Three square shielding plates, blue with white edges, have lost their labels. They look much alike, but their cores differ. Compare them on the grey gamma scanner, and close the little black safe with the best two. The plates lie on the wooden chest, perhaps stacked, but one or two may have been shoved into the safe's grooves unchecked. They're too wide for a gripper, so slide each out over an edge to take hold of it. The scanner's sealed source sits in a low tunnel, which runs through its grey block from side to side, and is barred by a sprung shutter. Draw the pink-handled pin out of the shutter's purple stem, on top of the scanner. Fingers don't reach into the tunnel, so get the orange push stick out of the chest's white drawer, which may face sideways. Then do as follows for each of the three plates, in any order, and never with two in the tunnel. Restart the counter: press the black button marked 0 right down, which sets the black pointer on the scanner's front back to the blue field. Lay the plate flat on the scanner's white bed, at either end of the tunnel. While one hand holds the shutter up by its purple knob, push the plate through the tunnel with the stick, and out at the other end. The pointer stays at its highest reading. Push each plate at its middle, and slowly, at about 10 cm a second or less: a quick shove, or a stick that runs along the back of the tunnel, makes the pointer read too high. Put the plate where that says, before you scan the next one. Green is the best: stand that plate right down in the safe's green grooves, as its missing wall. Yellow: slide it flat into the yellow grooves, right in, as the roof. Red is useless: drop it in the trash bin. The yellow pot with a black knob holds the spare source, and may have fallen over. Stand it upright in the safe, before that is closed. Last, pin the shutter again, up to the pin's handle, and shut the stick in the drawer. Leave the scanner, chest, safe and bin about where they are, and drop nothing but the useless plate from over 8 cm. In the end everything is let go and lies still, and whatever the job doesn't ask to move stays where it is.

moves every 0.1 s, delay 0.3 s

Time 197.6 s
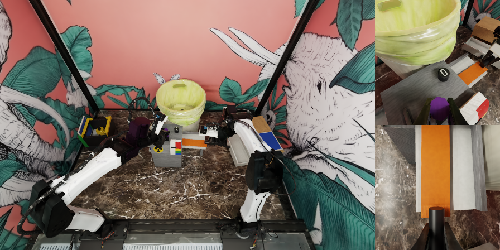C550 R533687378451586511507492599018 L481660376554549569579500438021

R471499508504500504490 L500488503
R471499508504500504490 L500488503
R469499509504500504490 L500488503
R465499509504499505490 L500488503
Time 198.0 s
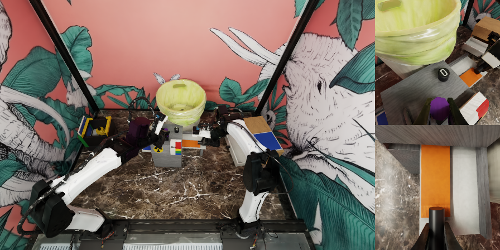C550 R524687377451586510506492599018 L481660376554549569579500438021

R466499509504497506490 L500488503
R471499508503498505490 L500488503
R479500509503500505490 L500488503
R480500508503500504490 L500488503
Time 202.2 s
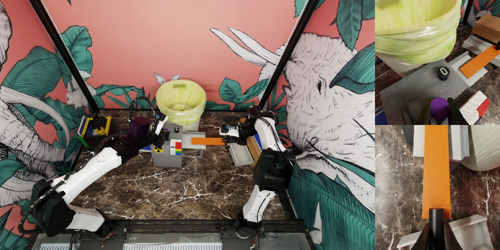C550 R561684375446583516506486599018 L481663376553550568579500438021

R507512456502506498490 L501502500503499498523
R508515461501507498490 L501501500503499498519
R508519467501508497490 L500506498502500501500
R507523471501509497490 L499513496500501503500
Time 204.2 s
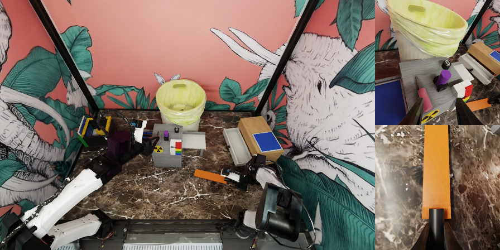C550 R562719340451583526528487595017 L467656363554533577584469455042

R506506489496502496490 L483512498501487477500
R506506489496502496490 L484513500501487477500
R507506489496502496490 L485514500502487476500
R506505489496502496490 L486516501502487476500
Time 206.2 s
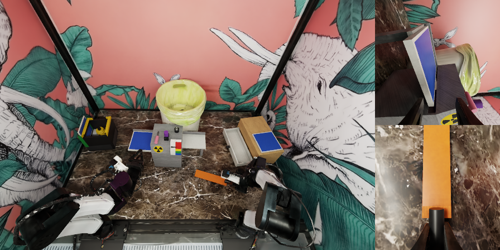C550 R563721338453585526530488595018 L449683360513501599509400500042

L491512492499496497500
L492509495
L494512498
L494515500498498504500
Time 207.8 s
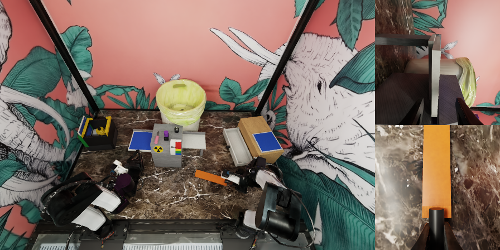C550 R563721338454585526530488595018 L446688362505502600498400502042

hold
hold
R498501499500499501520 L501500504
R498501499500499501520 L502500508500501500500
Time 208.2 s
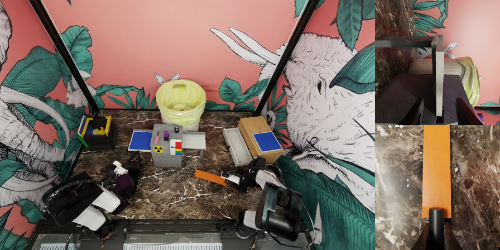C550 R563721338454585526530488595018 L446689361505502600501400502042

R497500499500499502516 L504500515
R490493505503499508500 L505499523
R487491498500499509500 L506498526
R485490490497498510500 L505498526
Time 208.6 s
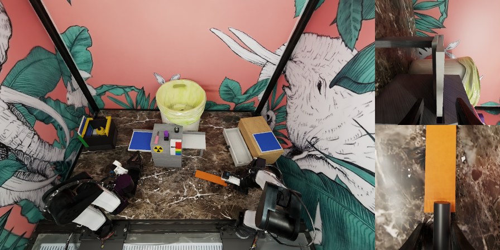C550 R565723336459588523529489595036 L446690362505503600502400503042

R491477491497501510500 L505500517
R496463495498504510500 L504500510
R496462503502504510500 L505500504
R499456517505507509500 L503501504
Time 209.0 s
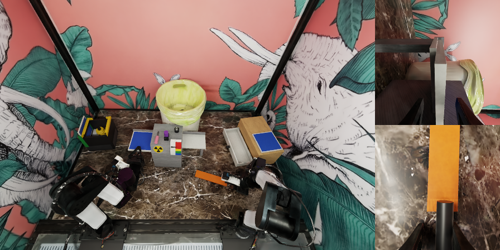C550 R565723333459589518528493596036 L446689370505502600501400502042

R500456522504510509500 L502501504
R501457525504512509500 L502500504
R502456531504515509500 L502501503
R502458533502517510500 L501501502
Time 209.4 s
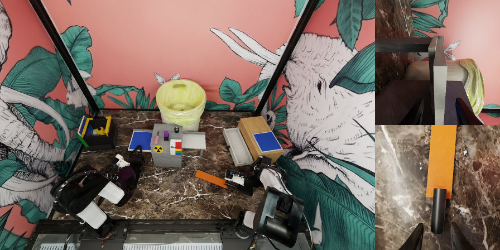C550 R569715333461591517533497594036 L447689370506502600501400502042

R504457538502518510500
R505457540501519510500
R504457540501520510500
R503457539501520510500
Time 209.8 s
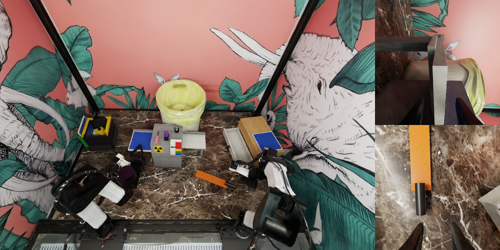C550 R575705341466592521544496589036 L447689371507503600501400503042

R503457540502520510500
R503458540502520509500
R502458540502519509500
R496467531503514510500
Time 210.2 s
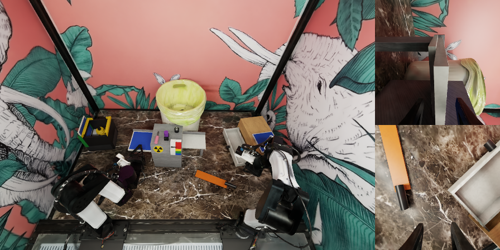C550 R582694352472593524562498578036 L447689371507503600501400503042

R497469532504514510515
R499470534503515510515
R502465542504516509508
R505467547505517508500
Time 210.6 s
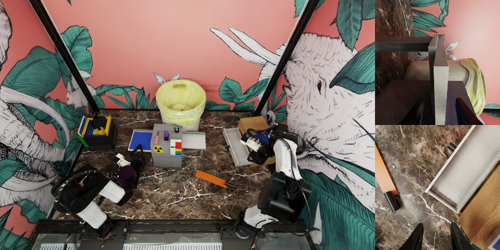C550 R587687359477594525573500568046 L447689371507503600501400503042

R506471547505518508500
R505477543505517508500
R507483544504518508500
R508487545504518507500
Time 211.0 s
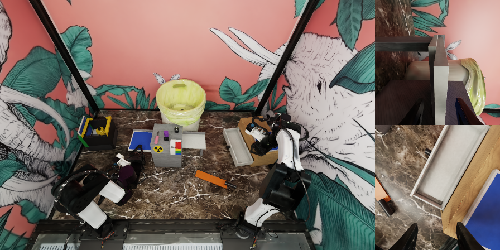C550 R593682369483595526582499557050 L447689371507503600501400503042

R507488545505517507500
R508493545505517507500
R508497545505516508500
R507499545505515508500
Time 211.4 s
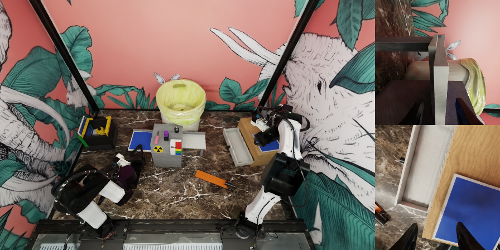C550 R601681379490596525591498542050 L447689371507503600501400503042

R505499542506512508500
R501496536507510508500
R497493532508508508500
R495491529509507508500
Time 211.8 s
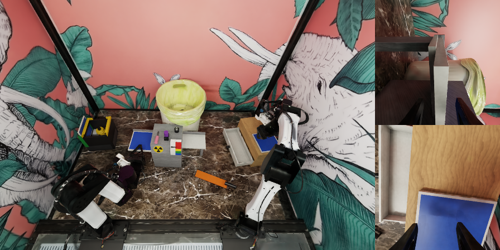C550 R609684389496597523596497528050 L447689371507503600501400503042

R493492528509505508500
R492492526509504508500
R491493525509503508500
R491492525509503508500
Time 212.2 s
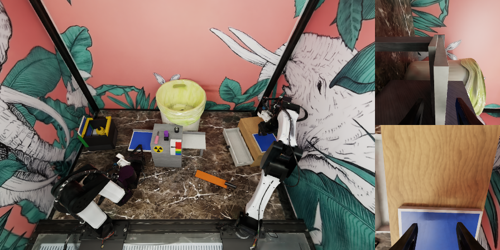C550 R612685394499597522598496521050 L447689371507503600501400503042

R490492525509503508500
R490492525509503508500
R488493522509502509500
R486492520509501509500
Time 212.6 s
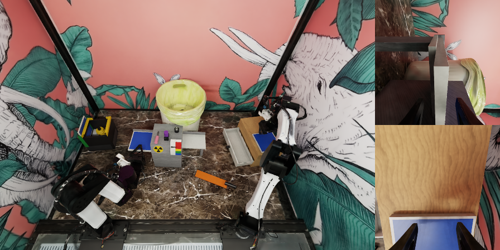C550 R614686396501597522598495518050 L447689371507503600501400503042

R485491518509500509500
R485490519510500509500
R485490519510500509500
R485491519510500509500
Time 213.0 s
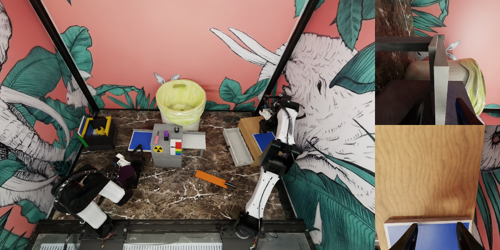C550 R615686396501598522599495516050 L447689371507503600501400503042

R485491519509499508500
R486494516508498508500
R488496512506498507500
R490498507504498506500
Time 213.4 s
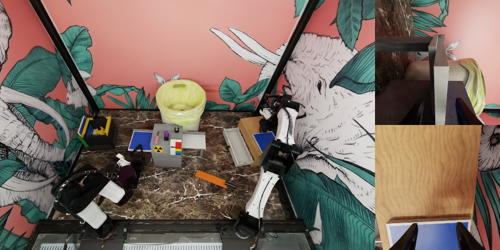C550 R614685398501597525599496514050 L447689371507503600501400503042

R493499504502499504500
R496500502
hold
hold
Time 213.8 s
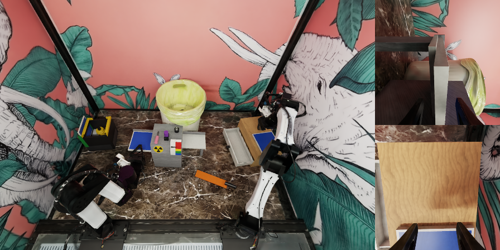C550 R612684401495595529599500515050 L447689371507503600501400503042

hold
hold
R502501502501500499500 L500500500500499500460
R503502504502500498500 L500500500500499500460
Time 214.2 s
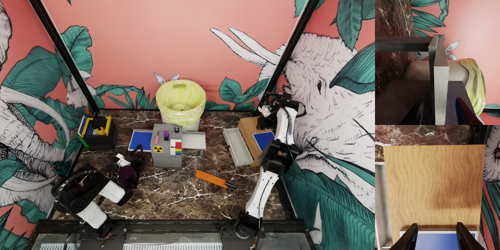C550 R611684401494595530599502516050 L447689371507503600501400503042

R503506504 L501500500500500500481
R503511502 L501505499498500501492
R501514499 L500506498497501502492
R501512498500500499500 L498508498496501503492
